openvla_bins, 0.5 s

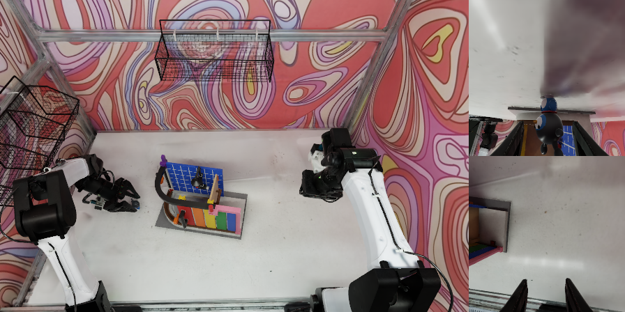R 214 104 759, -18 38 91, 98 13 14, 35. L -355 167 939, 61 51 61, -3 -75 66, 48. Camera 872, 0 -64 -77

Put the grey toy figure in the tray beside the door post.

128 128 128 128 128 128 108 128 129 130 128 129 128 127
